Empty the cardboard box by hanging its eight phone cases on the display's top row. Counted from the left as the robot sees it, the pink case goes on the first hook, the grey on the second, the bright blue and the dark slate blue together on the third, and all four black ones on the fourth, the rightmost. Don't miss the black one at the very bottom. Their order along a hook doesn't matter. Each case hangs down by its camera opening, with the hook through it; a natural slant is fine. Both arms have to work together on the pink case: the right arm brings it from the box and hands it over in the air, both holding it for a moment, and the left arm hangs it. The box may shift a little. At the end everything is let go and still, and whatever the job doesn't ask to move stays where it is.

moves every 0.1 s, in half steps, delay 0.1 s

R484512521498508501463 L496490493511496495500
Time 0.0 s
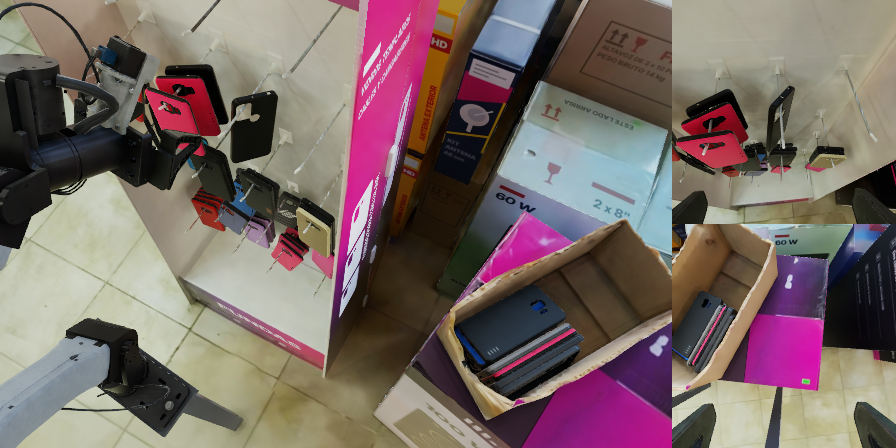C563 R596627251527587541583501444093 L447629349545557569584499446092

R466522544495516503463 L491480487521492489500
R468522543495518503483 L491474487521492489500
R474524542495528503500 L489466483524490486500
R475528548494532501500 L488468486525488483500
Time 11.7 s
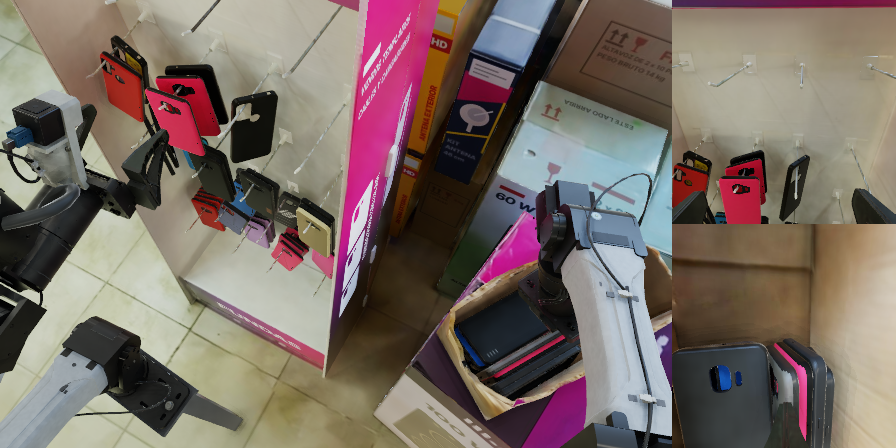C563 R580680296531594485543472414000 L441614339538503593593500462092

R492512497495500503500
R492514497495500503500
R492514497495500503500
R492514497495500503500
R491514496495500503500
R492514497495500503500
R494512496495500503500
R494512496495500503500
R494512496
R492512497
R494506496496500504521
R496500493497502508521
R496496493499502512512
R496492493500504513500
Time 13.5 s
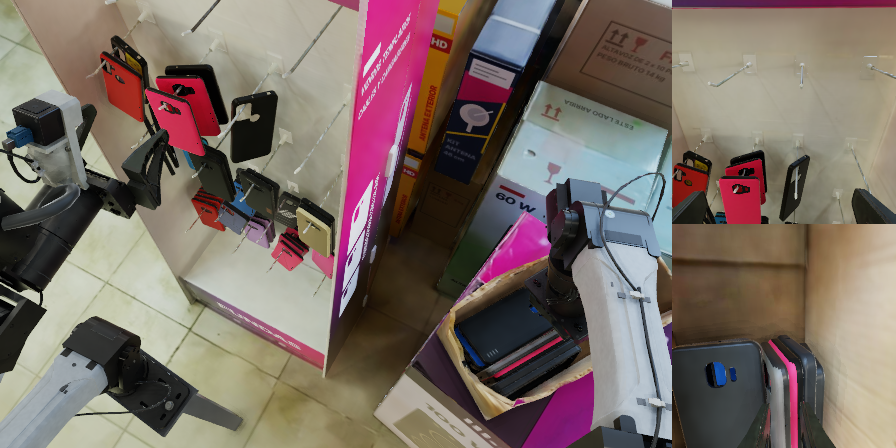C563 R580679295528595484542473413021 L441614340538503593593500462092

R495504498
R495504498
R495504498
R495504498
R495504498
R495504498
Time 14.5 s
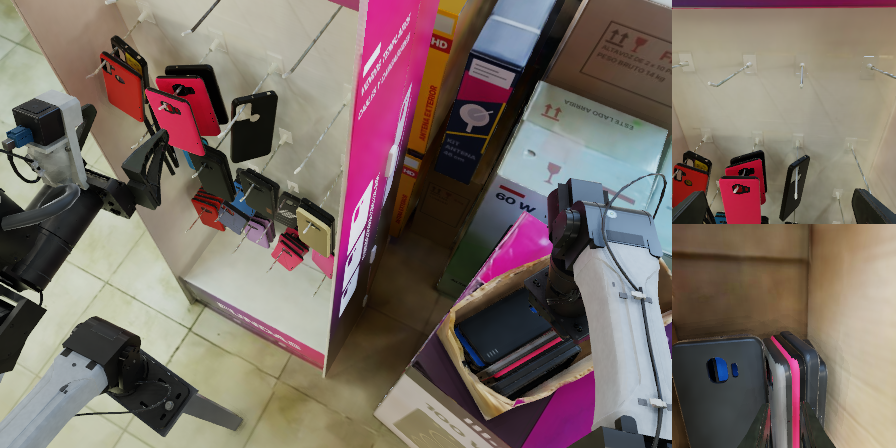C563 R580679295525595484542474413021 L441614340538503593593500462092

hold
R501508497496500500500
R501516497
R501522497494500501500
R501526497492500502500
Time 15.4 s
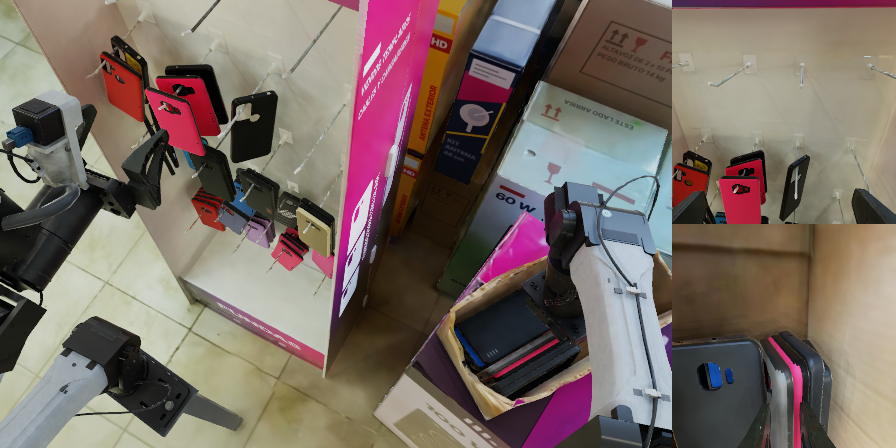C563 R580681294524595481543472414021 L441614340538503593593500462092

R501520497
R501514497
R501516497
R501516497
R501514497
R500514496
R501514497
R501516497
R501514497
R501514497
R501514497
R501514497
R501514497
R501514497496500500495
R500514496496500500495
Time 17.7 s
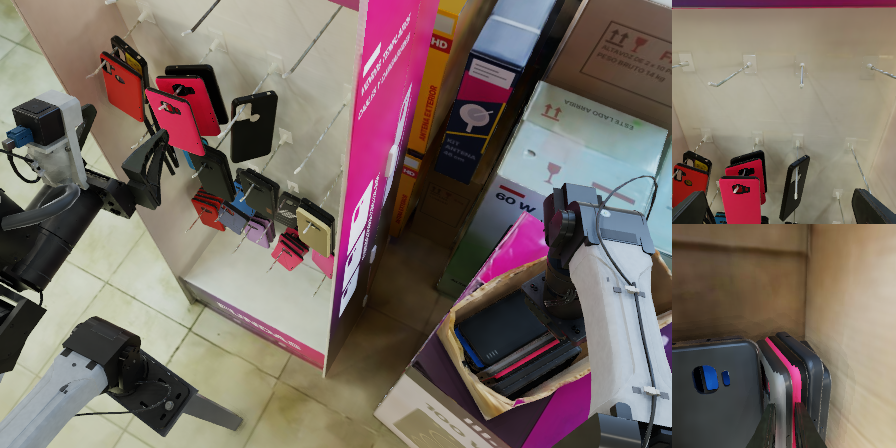C563 R580682293525595479543470415014 L441614340538503593593500462092

R496516497
R496516497
R496516497
R496514497
R496514497
R496514497
R496514497
R496514497
R496514497
R496514497
R496512497
R496508497
R496504497
R496502497
R497498499
R498496501
R498496501
R498496501
R498496501
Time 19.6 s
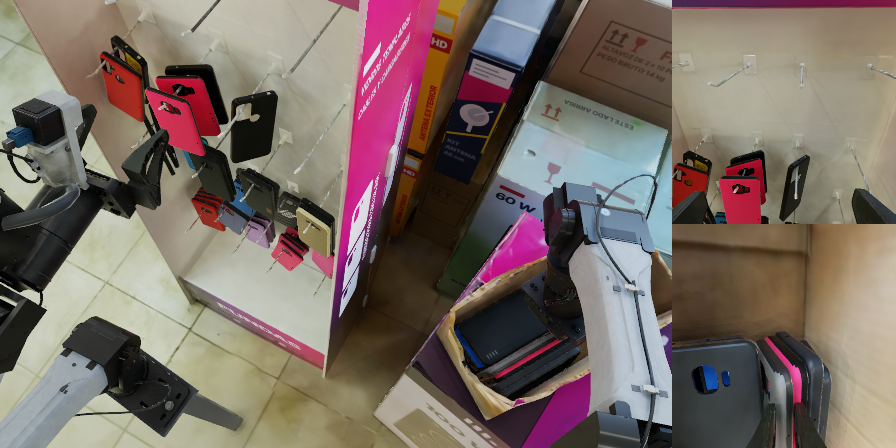C563 R580682293525595479543469415014 L441614340538503593593500462092

R498496501
R498496501
R498496501
R498496501
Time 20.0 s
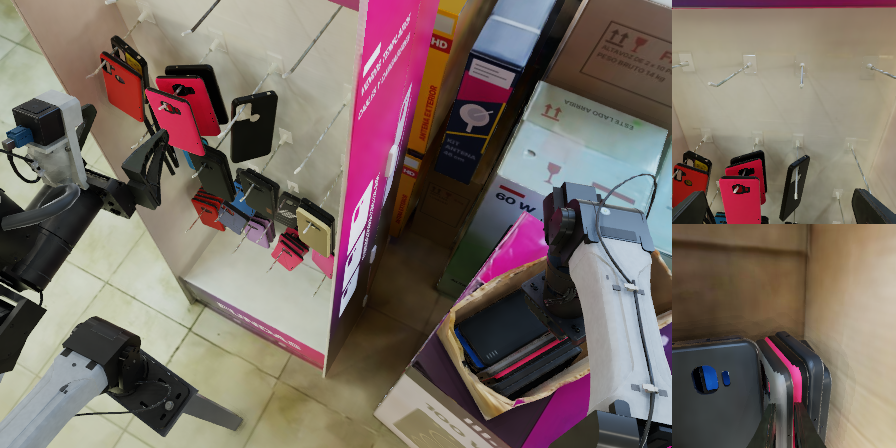C563 R580682293525594478543469415014 L441614340538503593593500462092

R498496501
R498496501
R498496501503500501507
hold
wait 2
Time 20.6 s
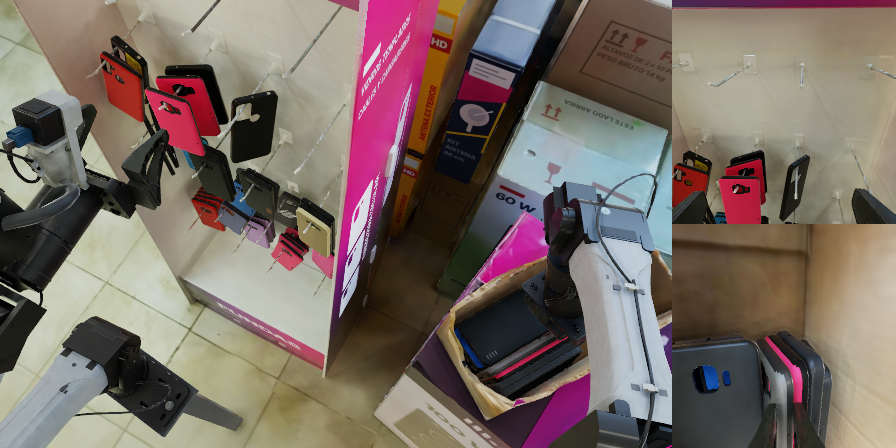C563 R580682293524594478543469415013 L441614340538503593593500462092

R498484501504500498500 L513500489500506500500
R500470500504500496500 L525500479500512500500
R501456502504498494500 L530500471502514499500
R503442505507498492507 L525500470500512500500
R511428513513496485500 L520502472500508500500
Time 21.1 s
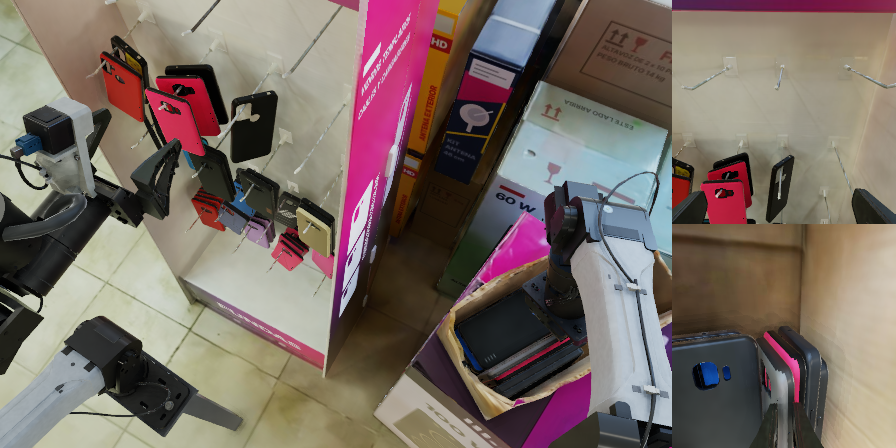C563 R579679293524594477543469415012 L446614336546502589589500454092

R514422511513496478500 L519502475498506501500
R519410511521494465500 L517500476500506500500
R519400511526494453500 L514500479500504500500
R517386507530492445500 L513498480500504500500
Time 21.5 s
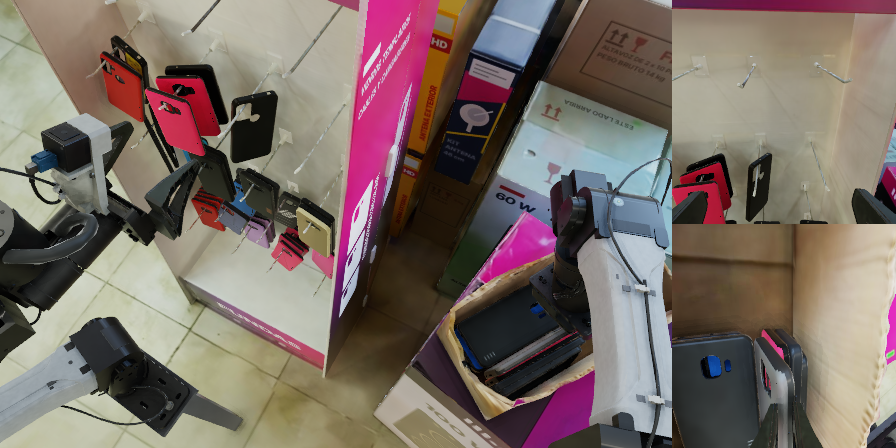C563 R581673294530593480543469415011 L452614331554502584584500446092

R519380502531494442500 L514500479500506500500
R517382494532492444500 L518500478500506500500
R513384491533490445507 L520500477500508500500
R504384487533484450500 L521500476500508500500
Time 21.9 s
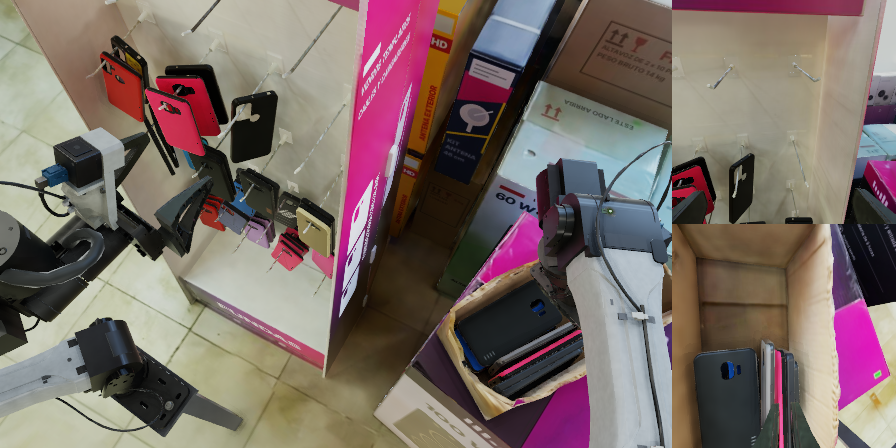C563 R581659296550586497541473413009 L457614326561502579579501439092

R496382484534482452500 L526500476500508500500
R500500500500500500500 L500500500500500500500
R500500500500500500500 L500500500500500500500
R500514509
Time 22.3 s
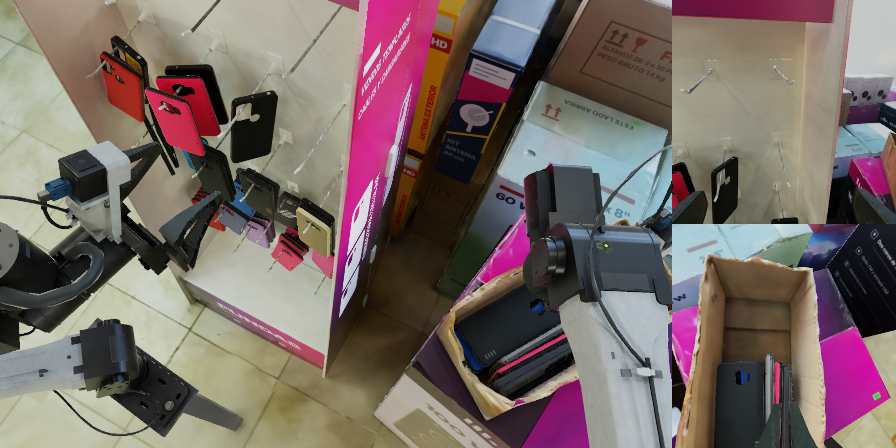C563 R580650297560579510543479412007 L460613323564501577577500436092

R499492503506500495500 L511502490500508500500
R502486495504500496500 L506502495
R502486495504500496500 L504502496
R502486495504500494500 L504502496
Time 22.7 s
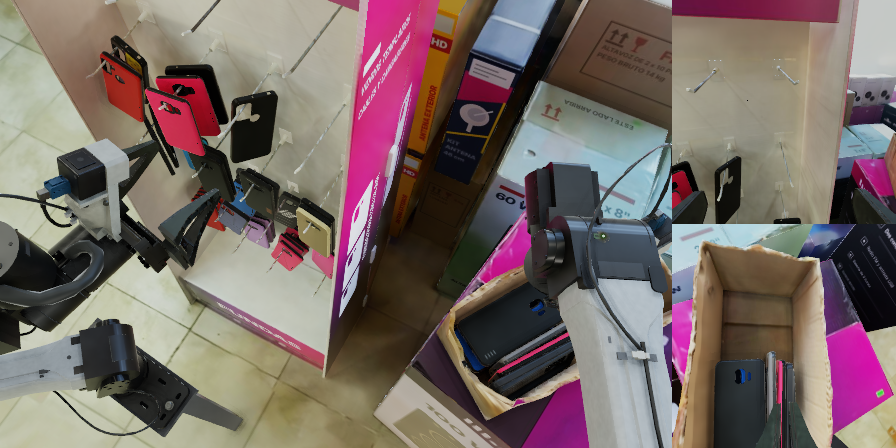C563 R580652297558581509543479412007 L460613323564501577577500436092

R500486496504500494500 L504502496
R503486496504500494500 L504502496
R513506498507500510514 L504502496
R523528502508500525513 L504502496
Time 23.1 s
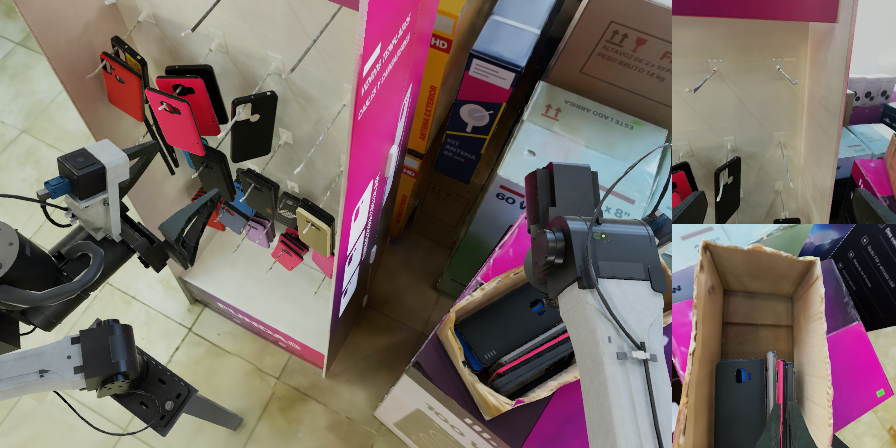C563 R580652298558581510544480412010 L460613323564501577577500436092

R530546498505500538506 L504502496
R531548495506500544500 L504502496
R522552500505496547500 L503502496
R515558504505494549500 L504502498
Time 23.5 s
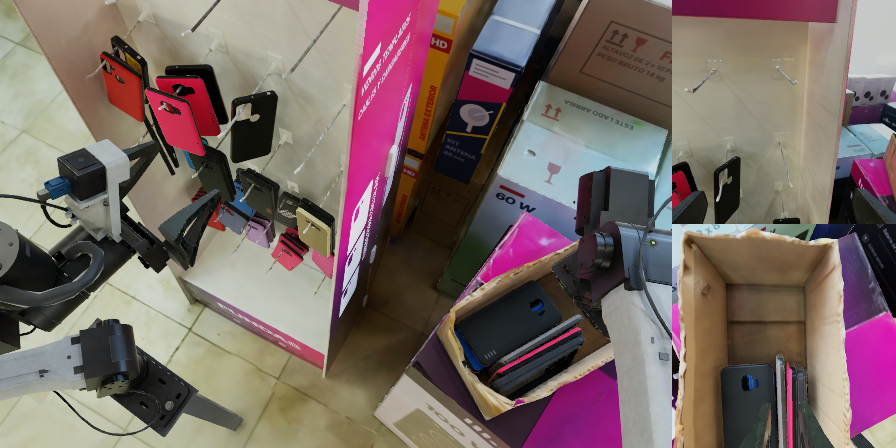C563 R586659299541590513543493410020 L460613323565501576576500435092

R510564506502494544500 L504502498
R504568507498494537500
R496554504497494526500 L504502498
R492544502496494518500 L504502498
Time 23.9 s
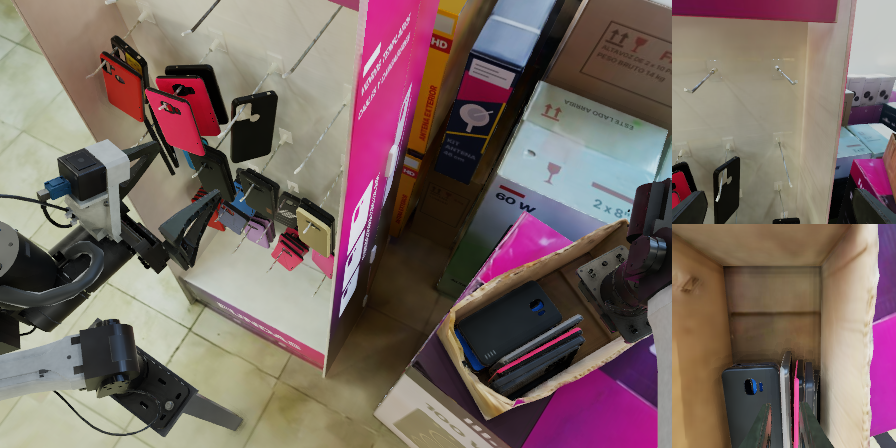C563 R590667300521597515543504410020 L460613323565501576576500435092

R496536500494496510500 L503502496
R499534498494496505500 L503502496
R501526497495498503500
R503522496
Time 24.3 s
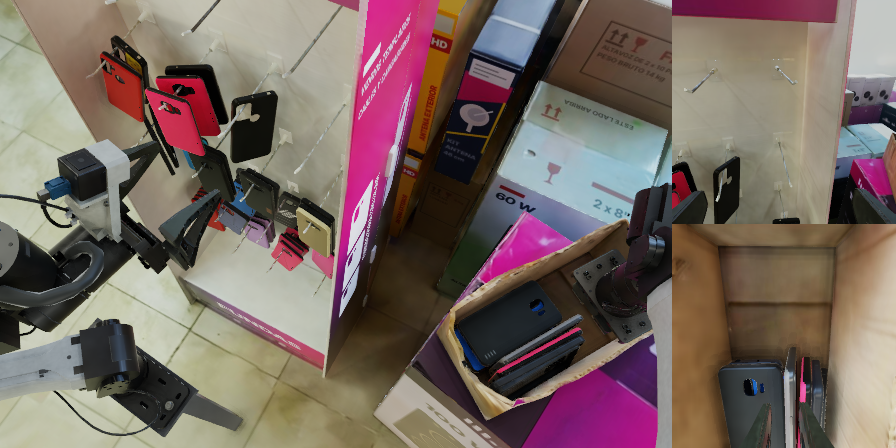C563 R589672300514598513544506411020 L460613323565501576576500435092

R504524496496498500500
R504528494491500500500
R503532492491500500500
R503526492493500499500
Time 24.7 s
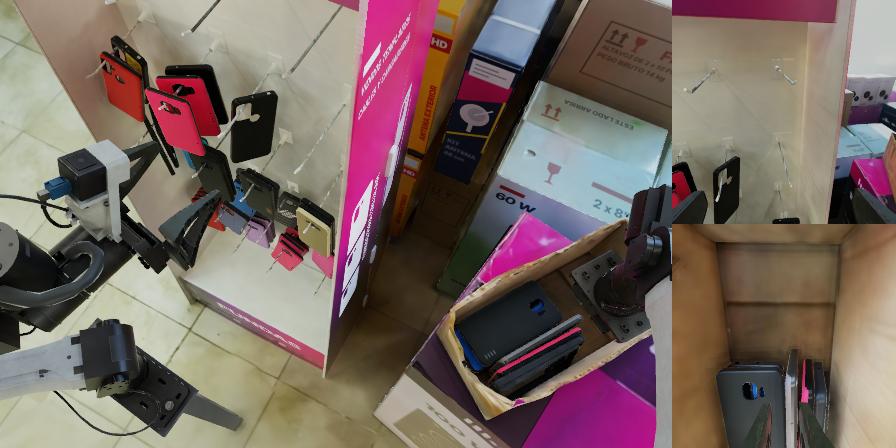C563 R589675301512599512545505411020 L460613323565501576576500435092

R503514492
R504510494
R504510494
R504510494
R504510494
R504510494
R504510494
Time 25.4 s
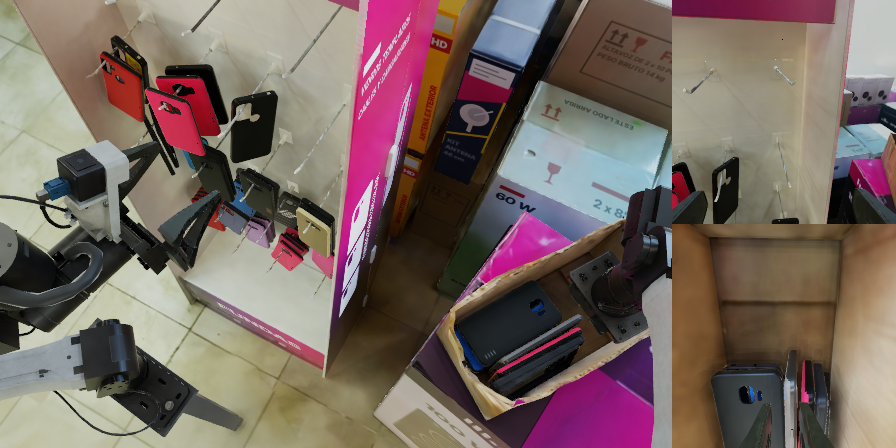C563 R589676301512599511545504411020 L460613322565501576576500435092

R504508494
R504504496
R504500498
R504498498
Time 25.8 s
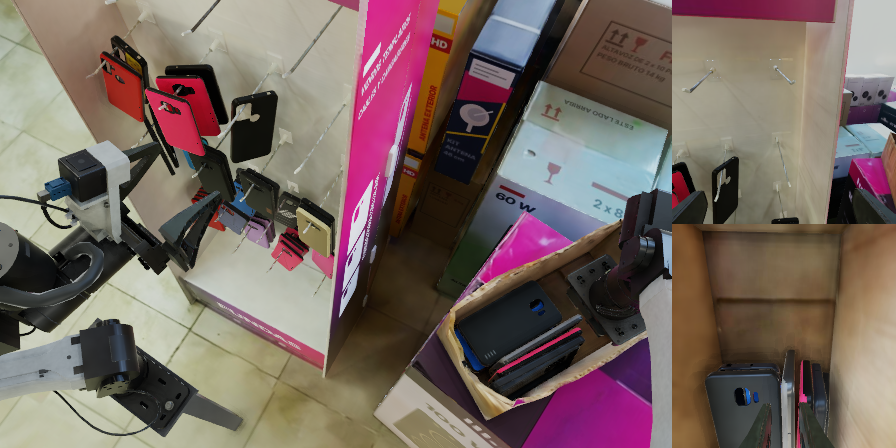C563 R589677300512599510545503411020 L460613322565501576576500435092

R504498498
R504498498
R504498498
R504498500
R504498500
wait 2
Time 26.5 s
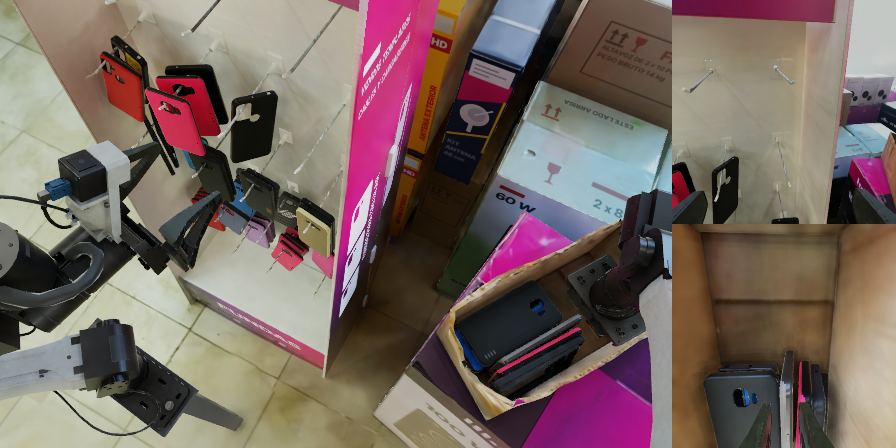C563 R589677300512599509545503411020 L460613322565501576576500435092

hold
R502506499497500499500
R502514499
R502520499494500501500
R501524497493500504500
R498524496493500504500
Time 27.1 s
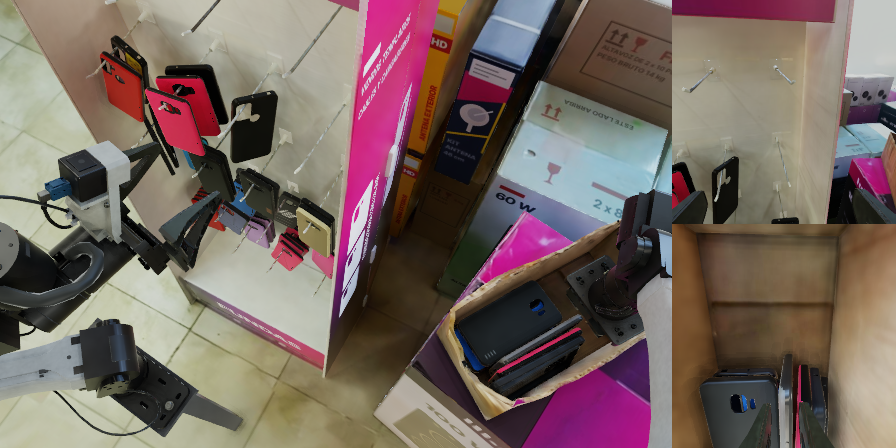C563 R589679300513599508545501411020 L460613322565501576576500435092

R499520498495500503500
R498516496495500503500
R498518496
R499516498
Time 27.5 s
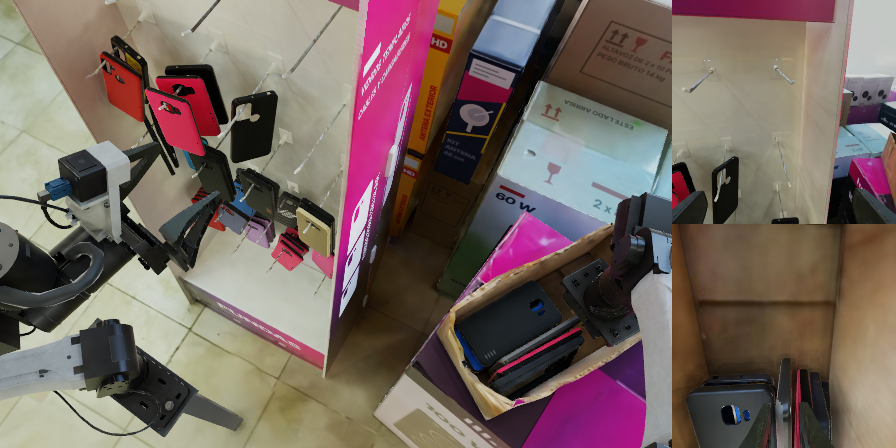C563 R589683300512599505545499411020 L460613322565501576576500435092

R499516498495500503500
R500520496495500503500
R501518497
R496510497
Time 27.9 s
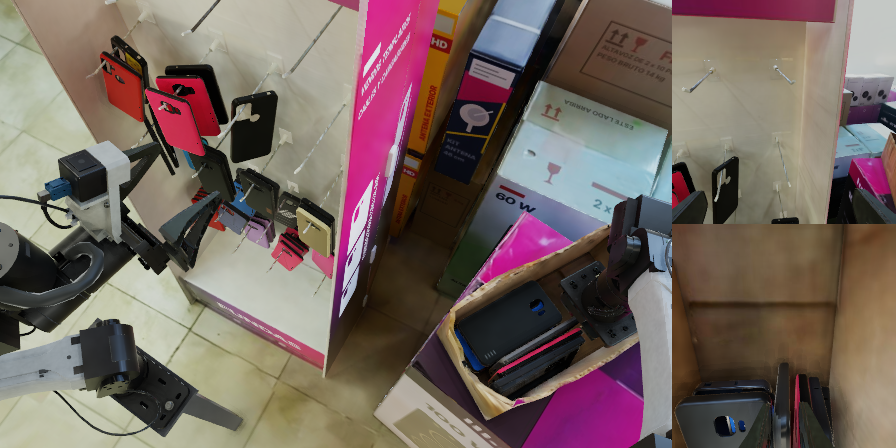C563 R590685299511599503545497411020 L460613322565501576576500435092

R495508498
R495508498
R495508498
R495508498
R495508498
R495508498
R495506498
R495506498496500502495
R495506498496500502495
R495506498497500504494
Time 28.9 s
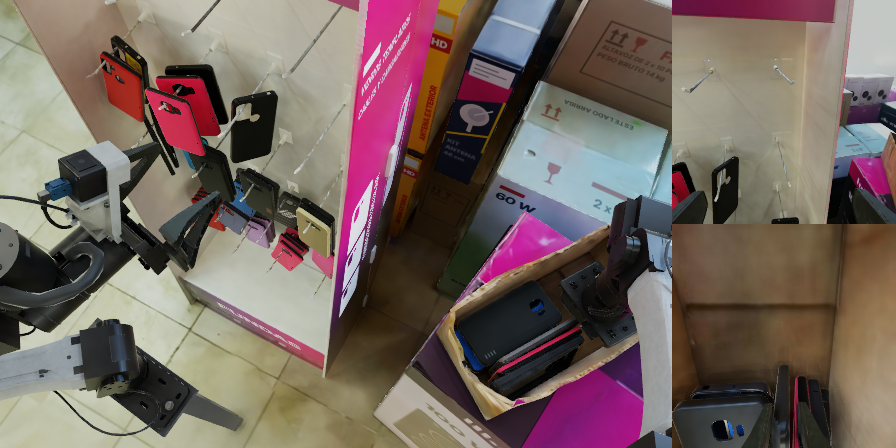C563 R590686299512599502545497411017 L460613322565501576576500435092

R495504498499500503494
R493502499499500503495
R493502499499500503495
R493502499499500503495
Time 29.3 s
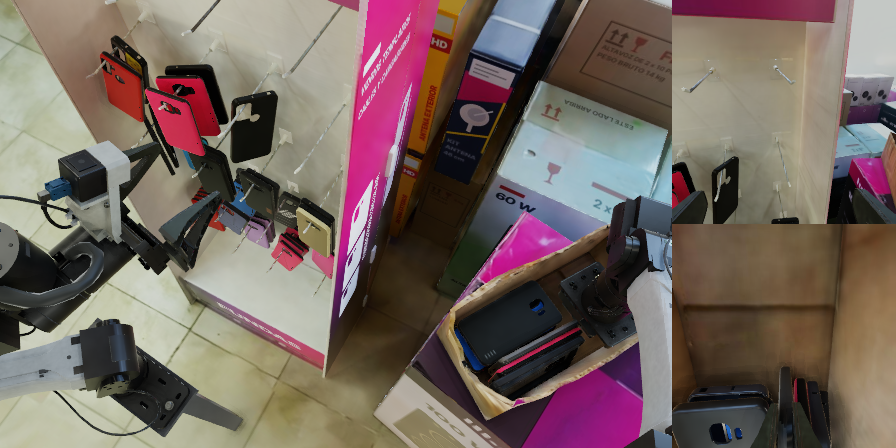C563 R590686299512599502545496411011 L460613322565501576576500435092

R493502499499500503495
R493502499499500503507
R493502499
R493502499
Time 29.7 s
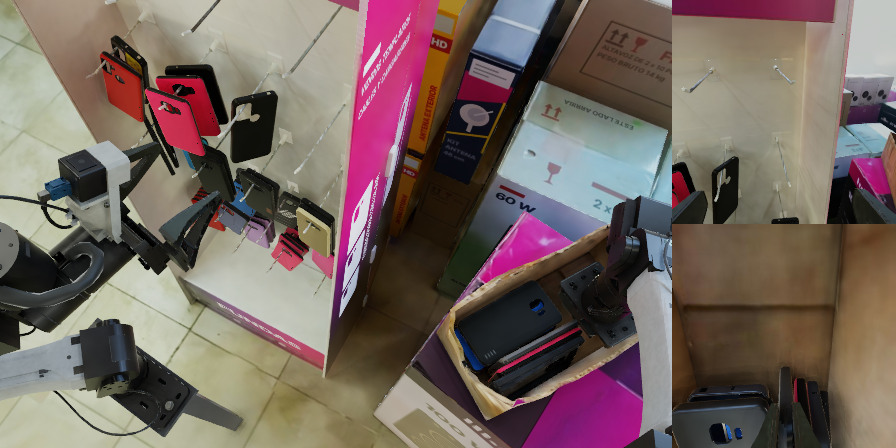C563 R590686299512599502545496411011 L460613322565501576576500435092

R495502498
R496502497
R499488498 L512500492500504500500
R499474498 L521500483500510500500
R502458504503500501500 L528500479500512500500
R507444514508500498500 L527500482499510503500
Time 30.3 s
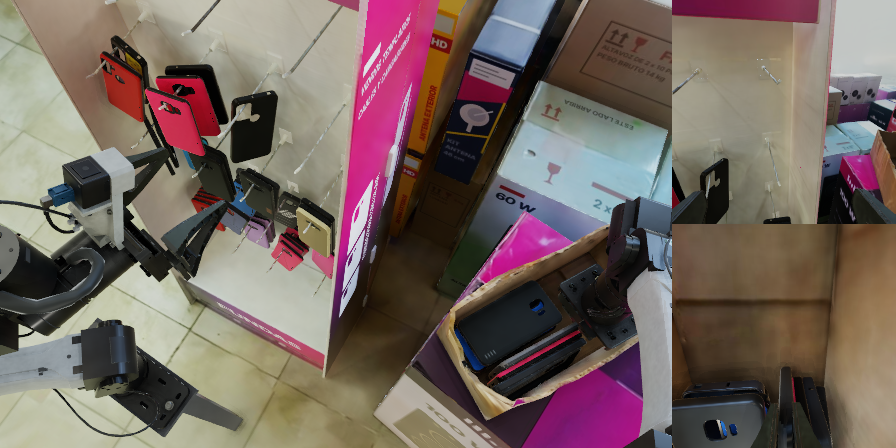C563 R590686298510599499545494411011 L463613319570501571571500430092

R514424524515500495500 L529504483499508503500
R518410527518500491500 L533504481499508503500
R520396526520500486500 L531502482499508503500
R521386523521498480500 L532506484500506504500
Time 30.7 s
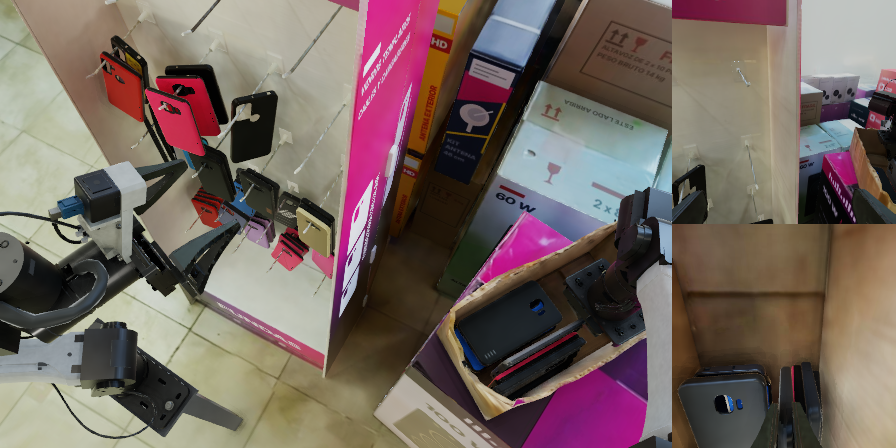C563 R589679298510600499545495411011 L467613315577500564564499423092

R521378521525496474500 L532504484499506503500
R521368514528494470500 L532504484499508503500
R519374511526494471500 L525506492
R511356508537486466500 L526506489499506503500
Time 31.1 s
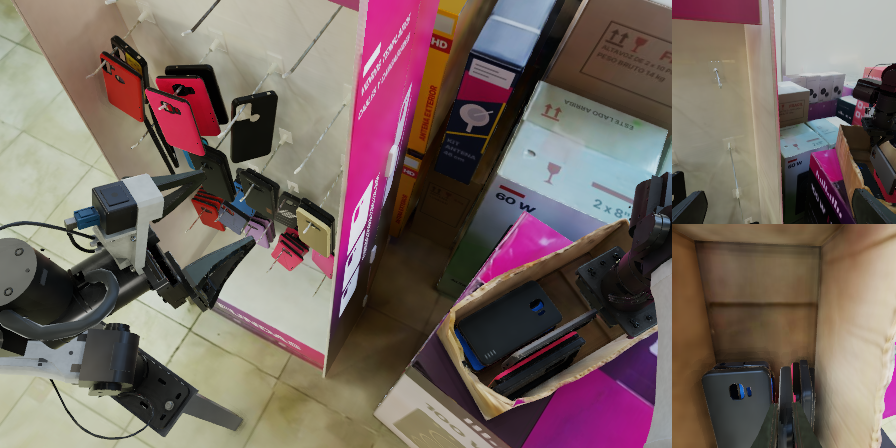C563 R591671299515599503545496411011 L472613311581501559559500419092

R504346507544480462500 L531504482499510503500
R497342499546476459500 L537506475499512503500
R493350490544474458500 L540506473500514504500
R482368487540472460500 L540506473499516503500
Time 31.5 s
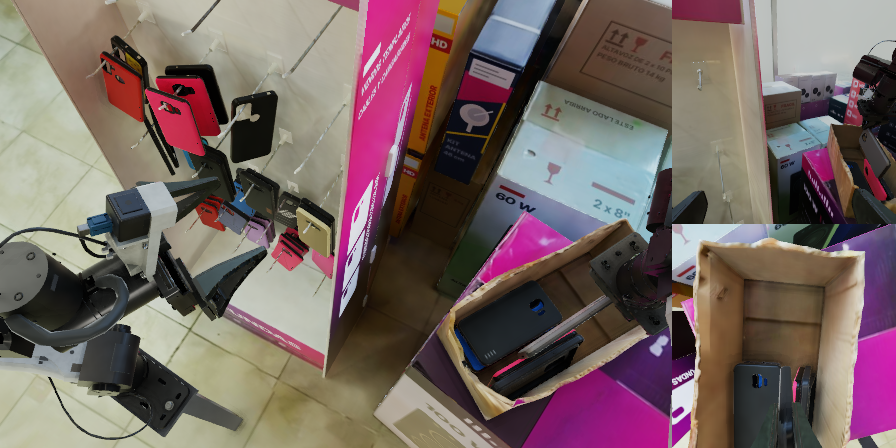C563 R591655301527593523553506415011 L476613308584501555555500416092

R470382484538470463500 L539506471499516503500
R450394485538468468500 L540504469499518503500
R434402484538466472500 L540506469499518503500
R450420485528476479500 L531504478499512503500
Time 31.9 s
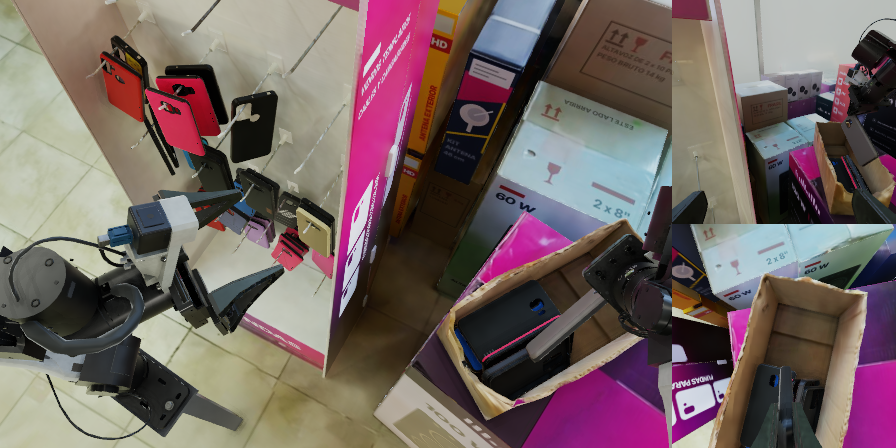C563 R585643301534582546567513427011 L481613304588502548548500412092

R447424484529476481500 L530502476500512500500
R441424489533474481500 L532500475500514500500
R446430487528478484500 L528504479499512503500
R441422485532476484500 L529506479500512504500
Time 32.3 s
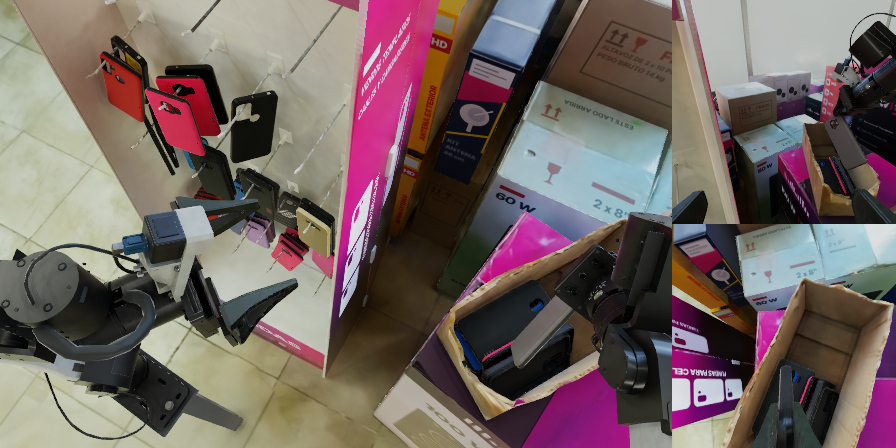C563 R575638301532574559578515439011 L485613301590501543543500410092

R436420488537474484500 L530502476499514503500
R443430484530476487500 L528498479500512500500
R440424483531476487500 L527496482499510498500
R435424486536474487500 L529496486499510498500
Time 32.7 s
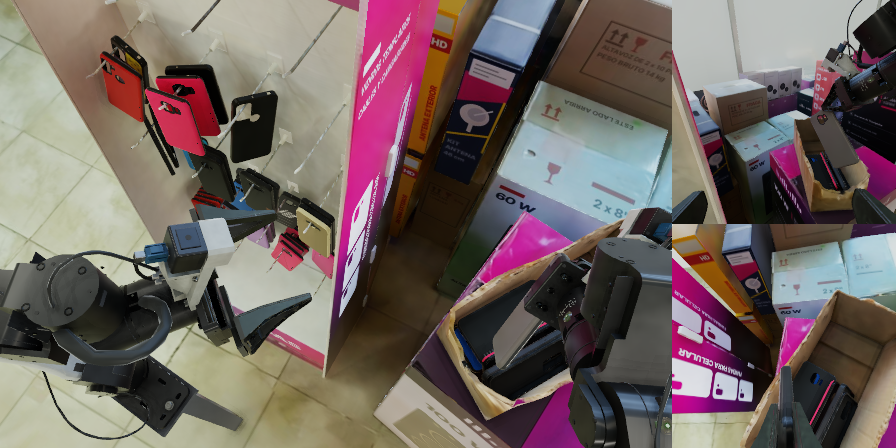C563 R565633301527564572586518452011 L489614298593503538538501407092

R441430485530476489500 L525500487500508500500
R442428482532476488500 L527502491498508501500
R434424484537472488500 L526500494500506500500
R442432482530476489500 L523500497
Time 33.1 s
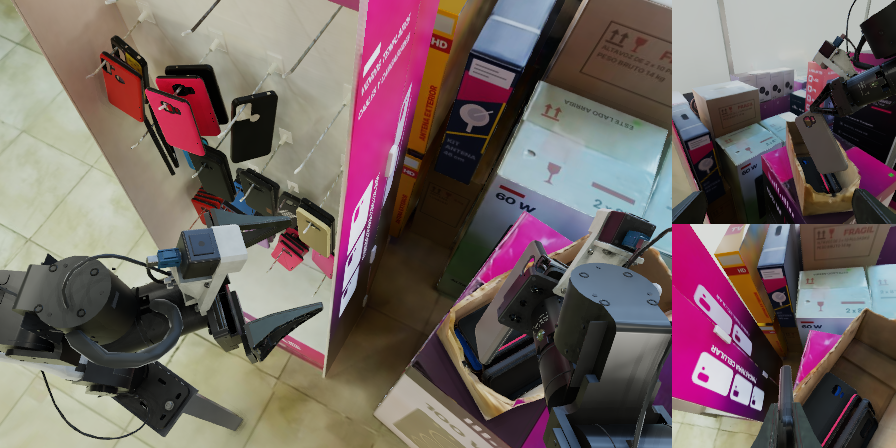C563 R555628301519553583592519467011 L492614296594503533533501406092

R438428479530476489500 L521500503
R433424482537472488500 L521500505
R444432481531476491500 L518500504
R444430477530476489500 L519502506
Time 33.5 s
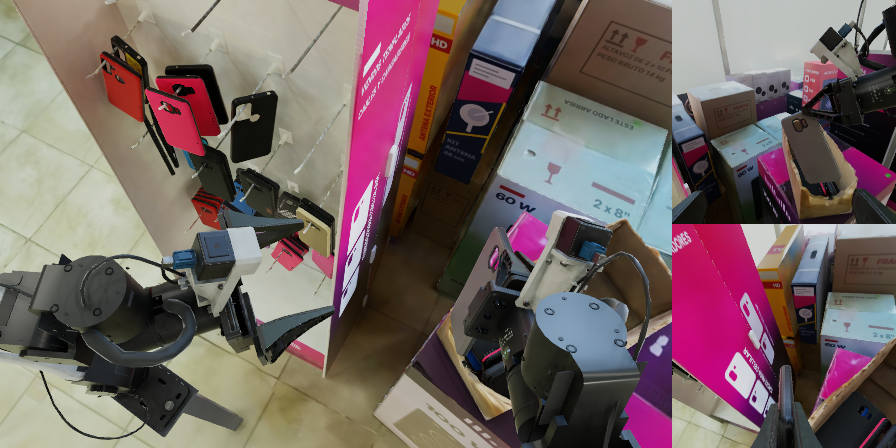C563 R544623301509542591597518483011 L495615295595503532532501405092

R434426479535472489500 L520500508
R443430479531476491500 L517500507
R441430476533476490500 L517502507
R433426478537472488500 L518500509
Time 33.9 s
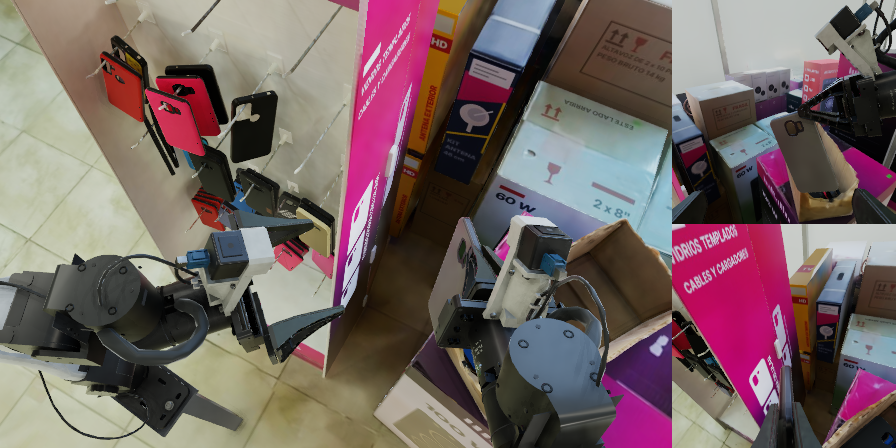C563 R534619301498531595599514498011 L497615296595503532532501405092

R443432475531476491500 L516500510
R446434473530476492500 L518502509
R447430475532476493500 L518500509
R445428474532476493500 L517500507
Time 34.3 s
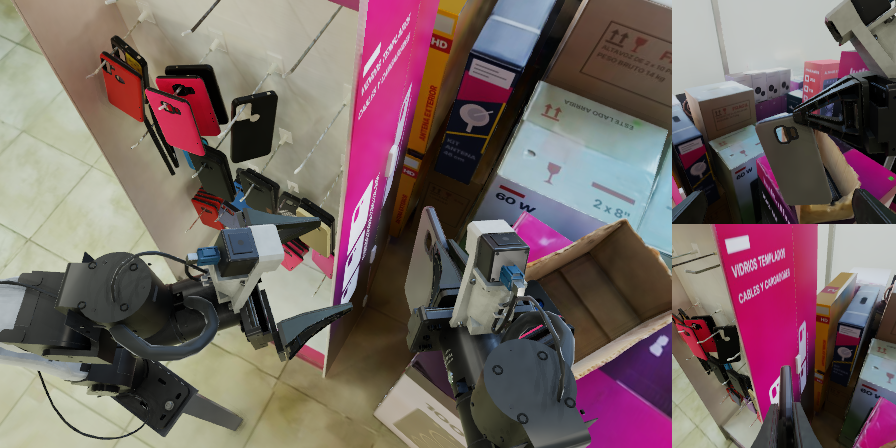C563 R524614301487519597599509512011 L499616297595503532532501405092

R464440473524482495500 L513500507
R470444475522486496500 L510496506
R473444478523486497500 L511494508
R470442477523486497500 L511496508
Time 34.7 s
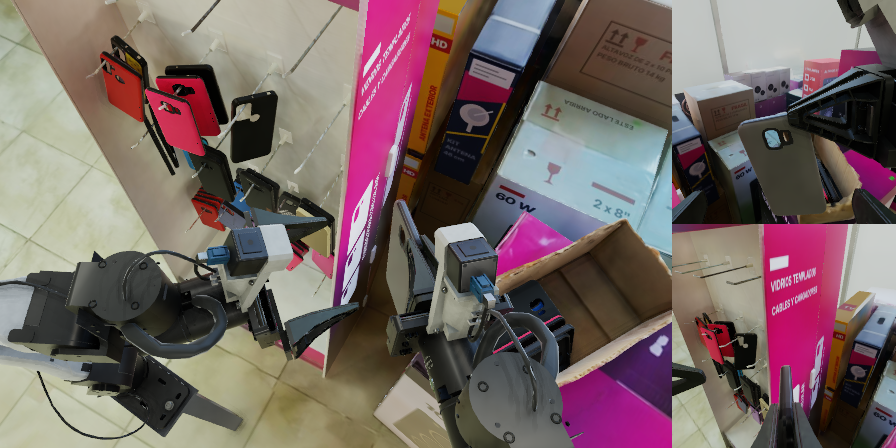C563 R517611301478512597598504522011 L500616297595503532532501405092

R476448479519488497500 L511496508
R479452479517490498500 L508494507
R481452480518490500500 L508494507
R480452483518490500500 L508494507
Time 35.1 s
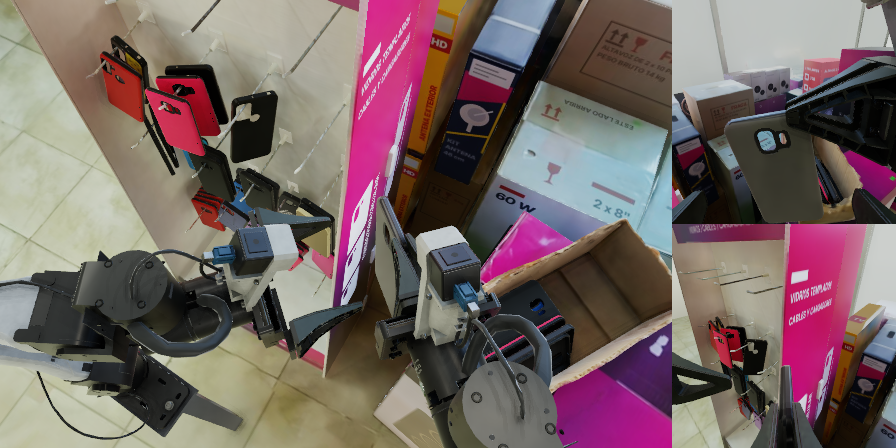C563 R514608300473508596596501527011 L501617297595503532532501405092

R480458483517490498500 L508494507
R483462484515492499500 L508494507
R487464484513494500500 L506494508
R493466486512496501500 L505492506
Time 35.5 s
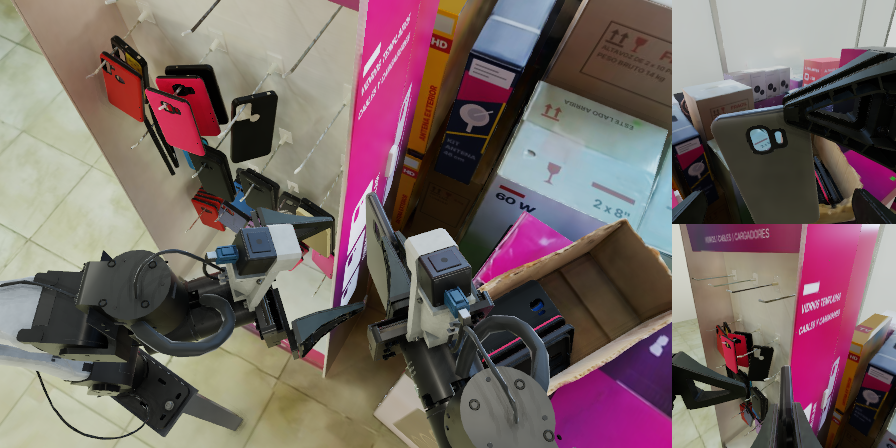C563 R511607300470504595595499531011 L502617297595504532532501405092

R497466486510496502500 L505492506
R497468486510498502500 L504492507
R497468486510498502500 L505492506
R500468487510498502500 L504492507
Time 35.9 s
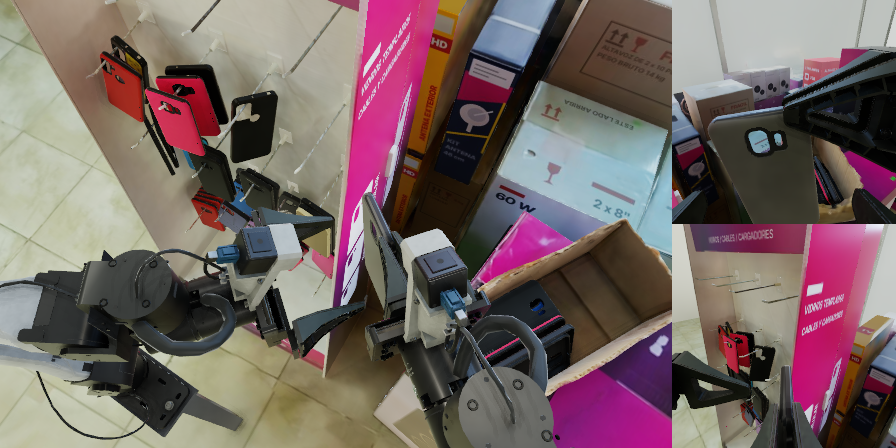C563 R510606300469504595595498531011 L502617297595504532532501405092

R500468487510498502500 L504492507
R500466487510498502500 L504492507
R500466487508498503500 L504492507
R500468487508500503500 L504492507
R500466487511500504500 L504492503
R500466487511500504500 L503492501
R500468487508500503500 L501490502
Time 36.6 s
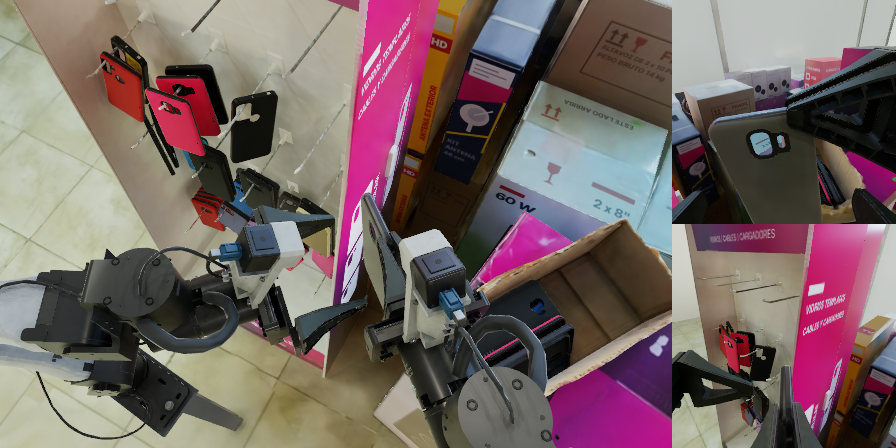C563 R510607299468504595595498532011 L502617298595504532532501405092

R502466486508500503500 L501490502
R503466487508500503500 L500490500
R503466487508500503500 L500490500
R503466487509500504500 L500490500
R503466487509500504500 L500490500
R503466487508500503500 L500490500
R503466487510500502500 L500490500
R503466487510500502500 L500490500
R503466487508500503500 L500490500
R503466487509500504500 L500490500
R503466487509500504500 L498490501
R503466487509500504500 L498490501
R503466487508500503500 L507500505491500496500
R502466486510500502500 L518510509483502493500
R503466487510500502500 L526522512476502492500
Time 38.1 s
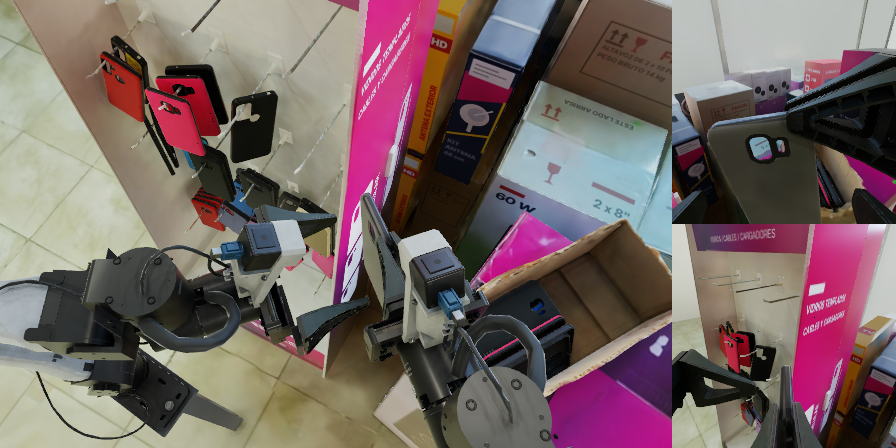C563 R510607300468504595595498532011 L503617298595502532532499405092

R503466487509500504500 L528536511474502493500
R503466487509500504500 L529546508479502497500
R503468487508500503500 L530554507484504504500
R502468486508500503500 L529552508489504505500
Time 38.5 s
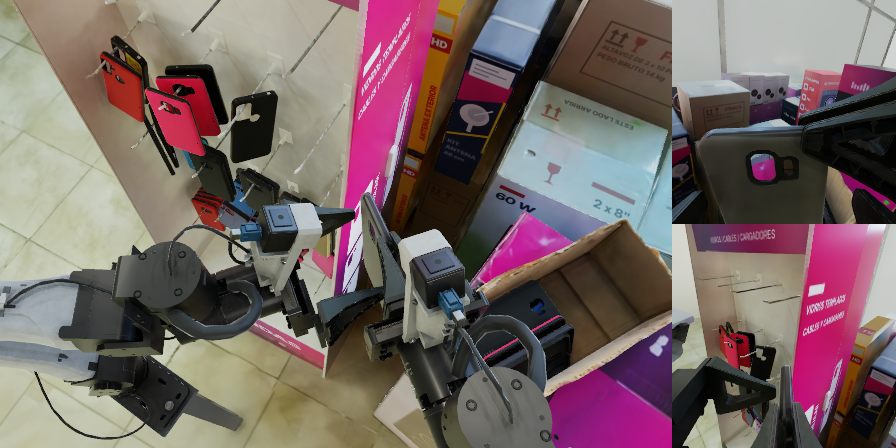C563 R510607300468504595595498532011 L509618301595499533532488406092

R500466487508498503500 L529550508492502506500
R496466484508496503500 L521548503493502508500
R497466486508496503500 L509540500496502509500
R499468485509498504500 L500530500496502506500
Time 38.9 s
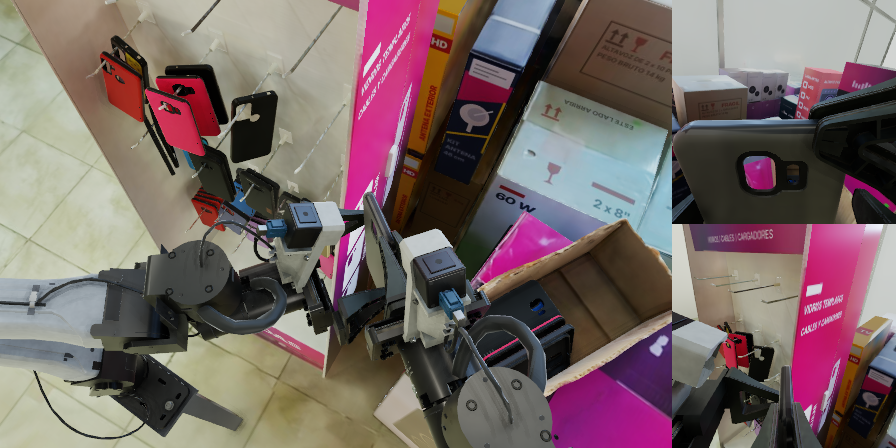C563 R511607300469504595595498531011 L513621302595500532532485406092

R499466485509498504500 L498528501496502506500
R499468485508498503500 L498528501496502506500
R500468487508498503500 L498528501496502506500
R499466485508498503500 L497528499496500506469
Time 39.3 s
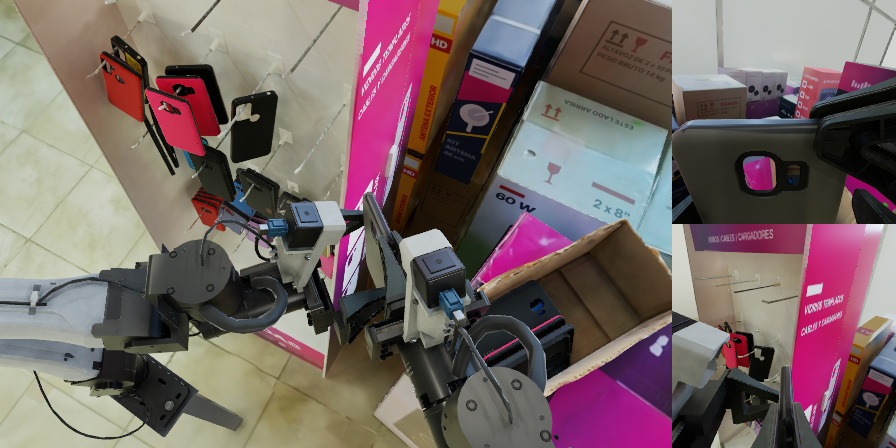C563 R510607300469504595595498531011 L513621302595501532531485406092

R499466485509498504500 L497528499496500506469
R500468487508498503500 L500528491498504505486
R500468487508498503500 L500528491498504505486
R500468487508498503500 L500528491498504505486
R500468487508498503500 L500528491498504505490
R500468487508498503500 L500528491498504505490
R500470487508498503517 L500528491498504505490
